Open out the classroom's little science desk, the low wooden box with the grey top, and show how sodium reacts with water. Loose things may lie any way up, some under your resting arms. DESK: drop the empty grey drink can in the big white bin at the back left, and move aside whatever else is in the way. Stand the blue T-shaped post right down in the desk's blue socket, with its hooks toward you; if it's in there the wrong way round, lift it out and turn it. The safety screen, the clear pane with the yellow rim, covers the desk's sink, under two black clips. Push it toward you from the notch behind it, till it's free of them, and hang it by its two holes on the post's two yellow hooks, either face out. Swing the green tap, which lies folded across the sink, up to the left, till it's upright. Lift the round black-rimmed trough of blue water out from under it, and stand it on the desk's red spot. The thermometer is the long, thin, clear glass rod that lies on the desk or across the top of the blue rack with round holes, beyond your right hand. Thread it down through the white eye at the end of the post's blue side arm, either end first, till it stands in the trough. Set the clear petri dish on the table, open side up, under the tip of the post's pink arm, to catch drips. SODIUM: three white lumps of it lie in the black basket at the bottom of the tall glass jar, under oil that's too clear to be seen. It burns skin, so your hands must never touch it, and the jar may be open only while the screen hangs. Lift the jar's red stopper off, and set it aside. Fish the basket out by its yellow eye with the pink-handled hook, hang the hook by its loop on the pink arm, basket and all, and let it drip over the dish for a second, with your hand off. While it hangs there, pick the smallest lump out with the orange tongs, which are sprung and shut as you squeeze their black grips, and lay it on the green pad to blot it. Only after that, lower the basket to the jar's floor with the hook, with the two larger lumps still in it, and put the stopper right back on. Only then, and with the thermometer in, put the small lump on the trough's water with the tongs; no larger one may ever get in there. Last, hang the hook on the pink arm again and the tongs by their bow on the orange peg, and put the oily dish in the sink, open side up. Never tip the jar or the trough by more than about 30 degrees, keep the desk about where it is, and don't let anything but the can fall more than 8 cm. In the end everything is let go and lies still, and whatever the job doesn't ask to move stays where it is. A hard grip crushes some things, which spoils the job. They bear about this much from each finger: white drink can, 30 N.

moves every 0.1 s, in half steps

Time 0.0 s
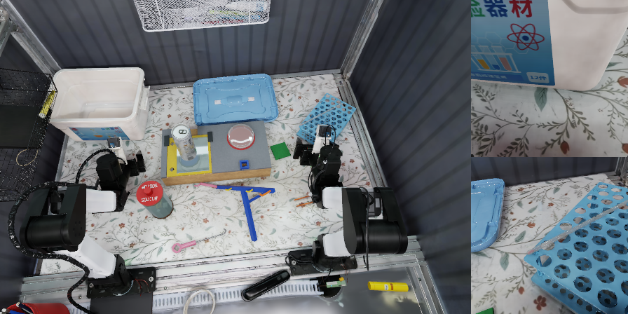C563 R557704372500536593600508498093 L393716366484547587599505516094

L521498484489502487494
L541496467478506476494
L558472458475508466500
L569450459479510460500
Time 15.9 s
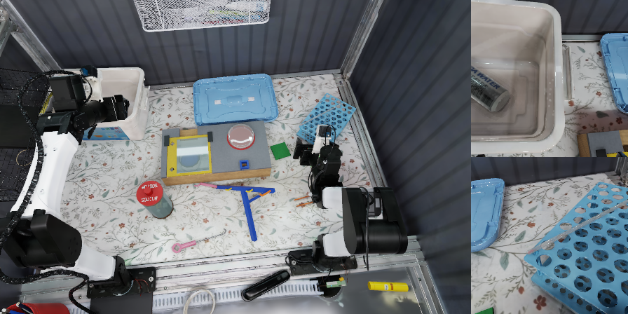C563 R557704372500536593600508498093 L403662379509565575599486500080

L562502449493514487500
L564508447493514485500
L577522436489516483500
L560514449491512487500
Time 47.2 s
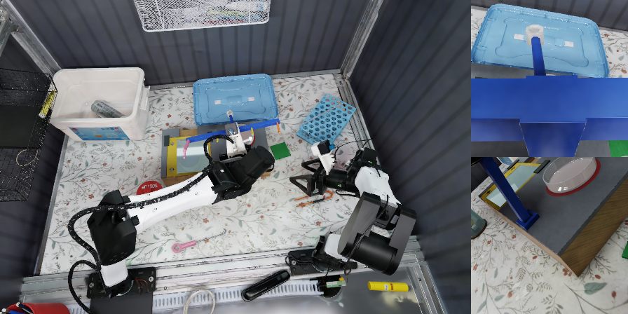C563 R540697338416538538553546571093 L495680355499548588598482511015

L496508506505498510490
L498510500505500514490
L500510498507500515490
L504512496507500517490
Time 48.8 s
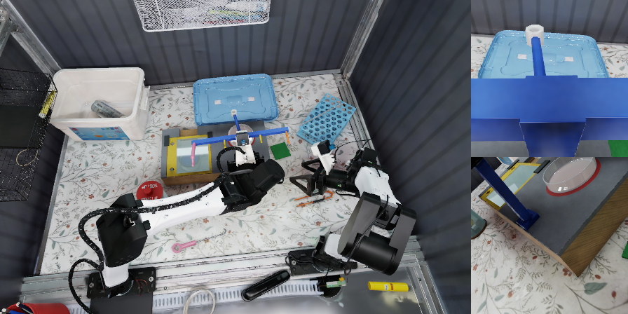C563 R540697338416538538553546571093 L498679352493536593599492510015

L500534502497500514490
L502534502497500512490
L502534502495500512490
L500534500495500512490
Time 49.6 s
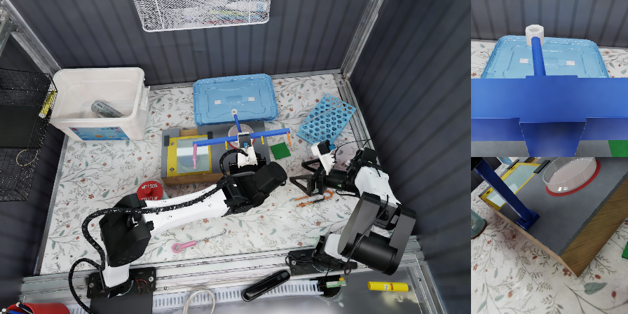C563 R540697338416538538553546571093 L499679352491533594599494511015

L502532498489504507490
L500532498489504507490
L500532498489504507490
L500532498489504507490
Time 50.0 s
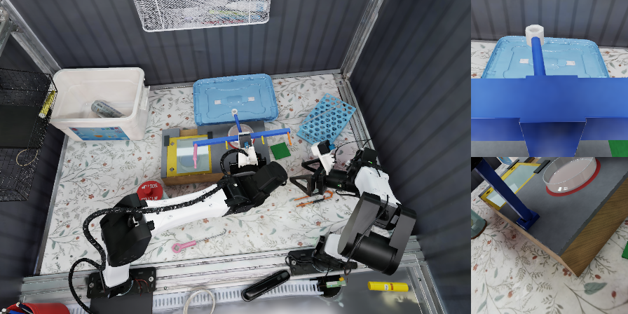C563 R540697338416538538553546571093 L499679352491532594599494511015

L500532498490504505490
L500532498490504505490
L500532498490504505490
L498526498491504507490
L498520498493504511490
L498512498493504509490
L500506498493504509490
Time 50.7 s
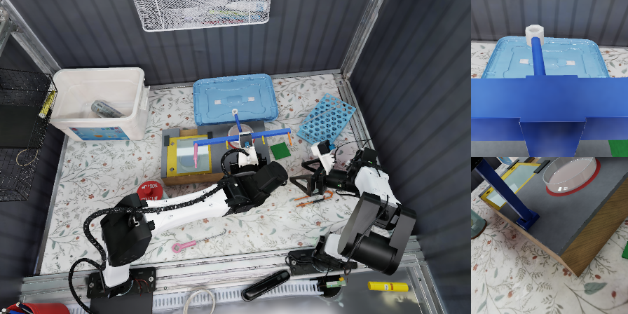C563 R540697338416538538553546571093 L500679352491533594599495511015

L498508498493504509490
L498508496493504507490
L496508496495504508490
L496508496495504508490
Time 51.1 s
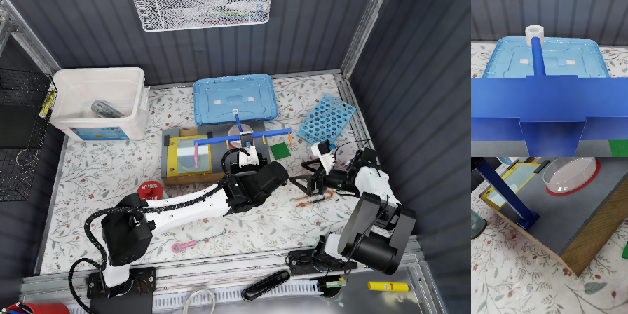C563 R540697338416538538553546571093 L500679352491533594599496511015

L496508496495504508490
L496508496496504506490
L496510498496502506490
L498512498496502504490
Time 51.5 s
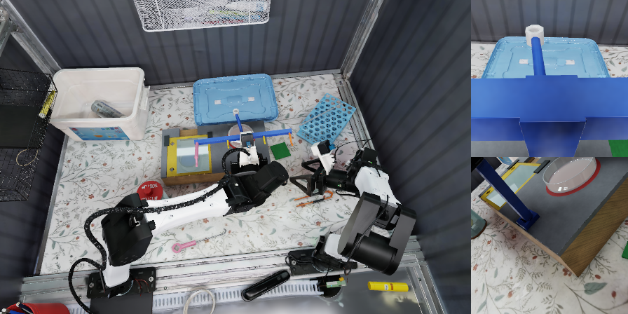C563 R540697338416538538553546571093 L500679352491533594599497510015

L498518498
L498522498
L498528498
L496534498496502504490
L496534498494502504490
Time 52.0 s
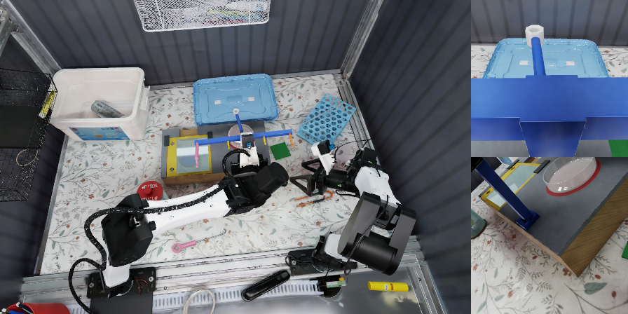C563 R540697338416538538553546571093 L500679352491532595599497510015

L496534500494502504490
L496532502494500504490
L496532500494500504490
L494534500492500503490
L496532502494500504490
L496532502494502504490
L496532502494502504490
L496532500494500504490
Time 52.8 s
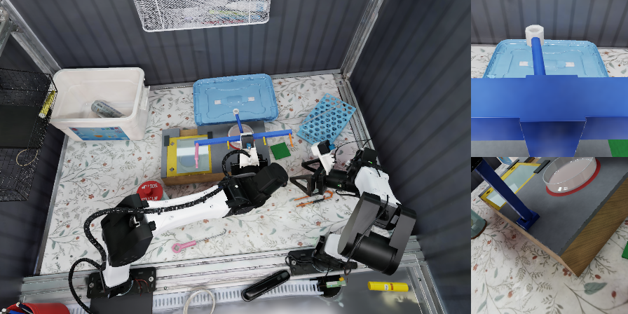C563 R540697338416538538553546571093 L500679352491531595599497510015

L496532500492502503490
L496532502492502503490
L496532502492500503490
L496532500492502503490
L496532500492502503490
L496526500492502505490
L494520500491502507490
L494512500492502505490
L496504500492502505490
L494500500492502505490
L494494498494500504490
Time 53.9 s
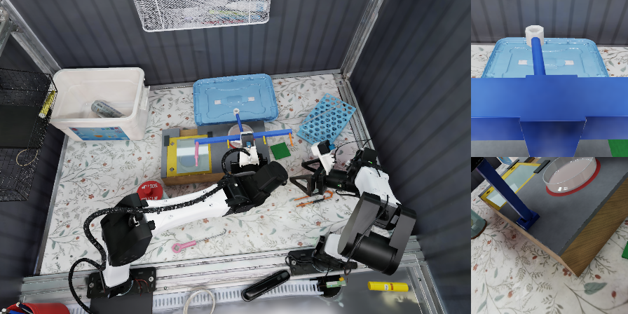C563 R540697338416538538553546571093 L500679352492533594600497509015

L494496496
L494496496
L496496496
L496496496
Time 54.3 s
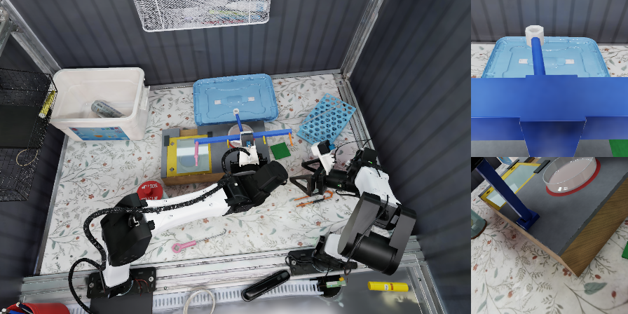C563 R540697338416538538553546571093 L500679352492533594600498509015

L496496496
L496496496
L496496498
L500494498
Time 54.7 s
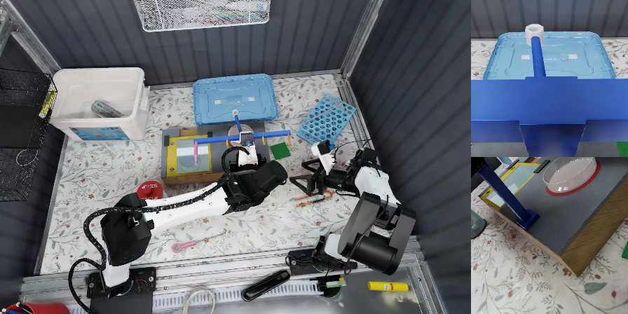C563 R540697338416538538553546571093 L499680352491536593600500509015

L500488500
L500486500
L498488502
L500488500
L498488502
L498488502
L498488502
L500494502
L502498504
L502504504504498496490
L504510504
L504516504
L504522504
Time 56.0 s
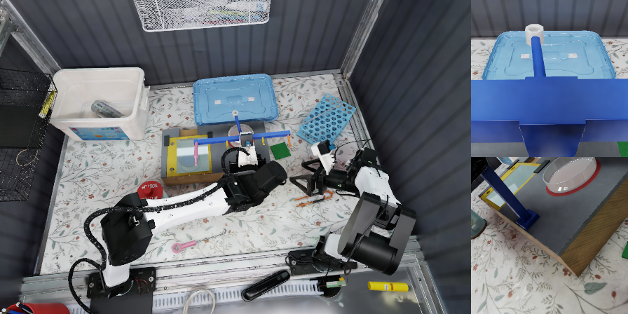C563 R540697338416538538553546571093 L499682352491536593600500509015

L504524504
L504522504
L504520504
L504518504
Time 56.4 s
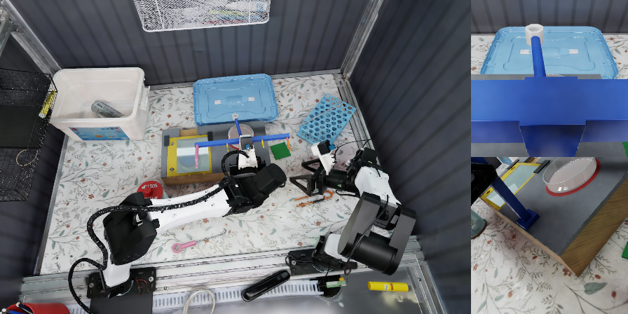C563 R540697338416538538553546571093 L499685352491536593600499510015

L504516504
L504516504
L504516504
L502518504502500500490
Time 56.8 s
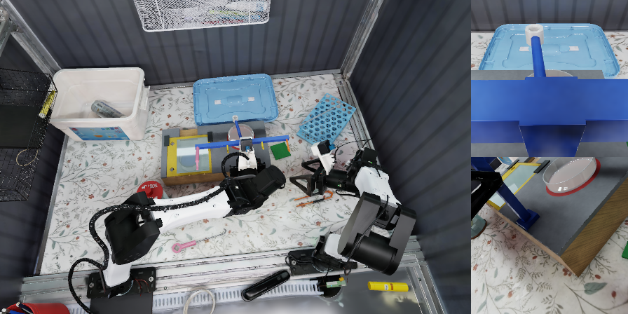C563 R540697338416538538553546571093 L499688352491536593600500510015

L502516504
L502512502
L502512502
L502512502
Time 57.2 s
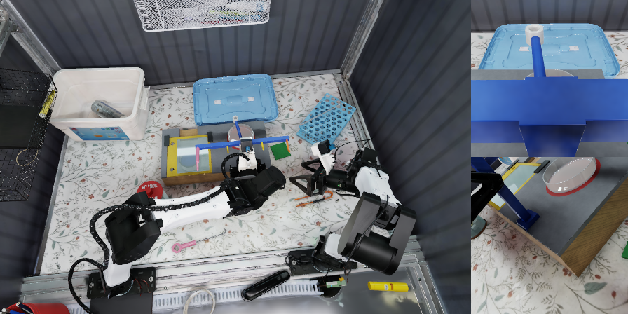C563 R540697338416538538553546571093 L499688352491535593600500510015

L502512502
L504512502
L504512502
L504512500
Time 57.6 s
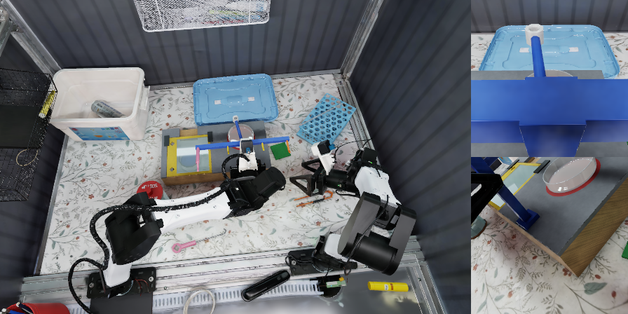C563 R540697338416538538553546571093 L499688352491534594600500509015

L504512500
L504512500
L504512502
L504512502
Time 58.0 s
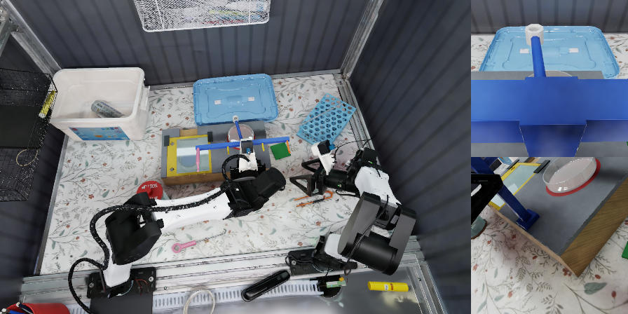C563 R540697338416538538553546571093 L499688352491534594600500510015

L504510502
L504510500
R503508486499490490463 L502508500498500500527
R506514474500478478463 L500504500498500500527
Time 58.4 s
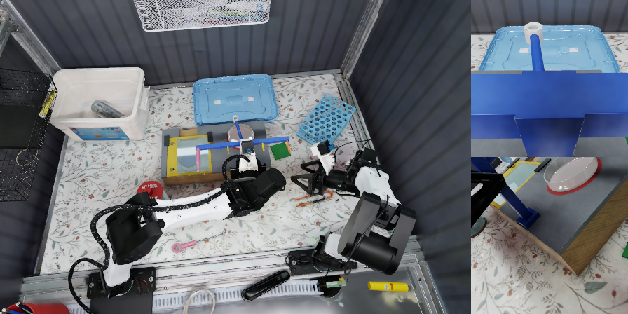C563 R540697338416539536552545572066 L499690352491535593600502509029

R514516473503470468480 L500500500500500498521
R520516474505464460500 L500472502505498492500
R524516474505462458500 L502450506509498487500
R526518474503462458500 L504448506509498487500
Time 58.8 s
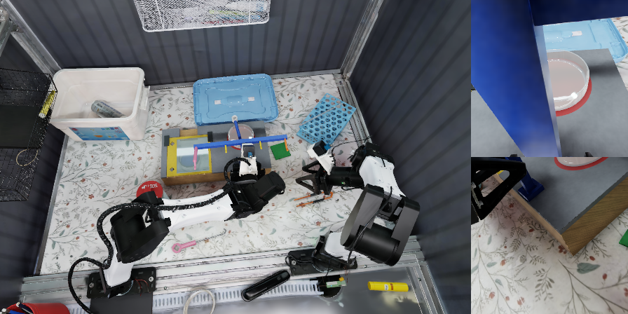C563 R543698336419553526548532582056 L499695351490538592599506508040

R528518476501462458500 L499444492509496487500
R528518476501464458500 L496440478509492489500
R528518476502462456500 L497434460509492489500
R526518474500462456500 L498424450511492487500
